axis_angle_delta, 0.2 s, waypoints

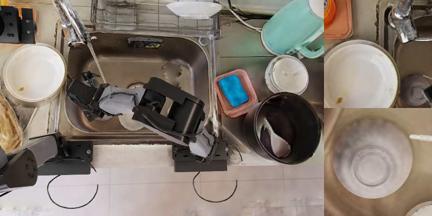R 172 111 163, 20 12 -97, 50 -87 0, 92. L 273 270 518, 44 0 -90, -1 -100 0, 92. Camera -5 5 1049, 18 -12 -98, -2 -99 12

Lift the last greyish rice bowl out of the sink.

right position: 0.3 0.6 -0.6; rotation: 0.07 -1.00 -0.06 1.1; gripper: 9.2
left position: 0.0 0.0 0.0
